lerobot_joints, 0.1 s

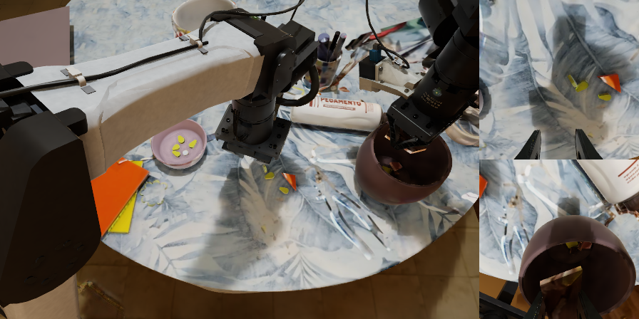R joints 3 100 87 -79 0 -37, 312 -236 146, -3 -1 -100, 64 -77 -1, 29. L joints -39 118 97 -68 0 -19, 308 -2 84, 2 -2 -100, -34 -94 1, 32. Camera 54 6 556, 46 3 -89, 3 -100 -1
{"right_j1.pos": 2.9, "right_j2.pos": 100.0, "right_j3.pos": 87.4, "right_j4.pos": -78.9, "right_j5.pos": 0.3, "right_j6.pos": -37.0, "right_grip.pos": 31, "left_j1.pos": -39.3, "left_j2.pos": 117.5, "left_j3.pos": 96.8, "left_j4.pos": -68.0, "left_j5.pos": 0.1, "left_j6.pos": -19.4, "left_grip.pos": 35}

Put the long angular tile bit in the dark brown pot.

{"right_j1.pos": -2.2, "right_j2.pos": 97.3, "right_j3.pos": 81.9, "right_j4.pos": -73.2, "right_j5.pos": 0.6, "right_j6.pos": -41.3, "right_grip.pos": 0, "left_j1.pos": -43.7, "left_j2.pos": 121.3, "left_j3.pos": 100.2, "left_j4.pos": -68.6, "left_j5.pos": -0.3, "left_j6.pos": -14.4, "left_grip.pos": 35}
